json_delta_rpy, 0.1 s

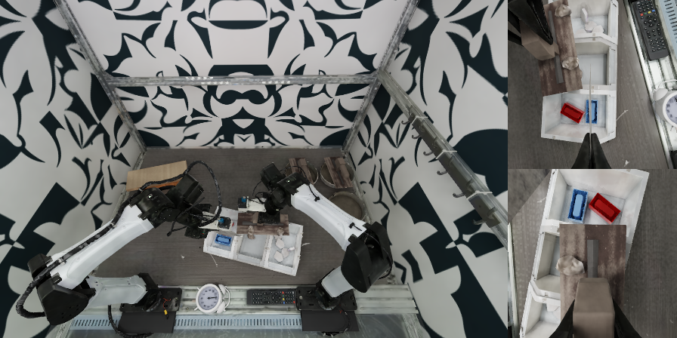R 234 -78 172, 3 40 -92, 100 -4 1, 28. L 172 70 224, 5 -51 -86, -96 21 -18, 2. Camera -121 -54 897, 63 0 -78, -1 -100 0

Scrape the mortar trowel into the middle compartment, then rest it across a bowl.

{"right": {"position": {"x": 3.4, "y": 5.4, "z": -0.7}, "rotation": {"roll": 0.0, "pitch": 0.3, "yaw": -0.8}, "grip": 0.00}, "left": {"position": {"x": -7.2, "y": -2.9, "z": -6.3}, "rotation": {"roll": 2.7, "pitch": -6.7, "yaw": -4.5}, "grip": 0.00}}
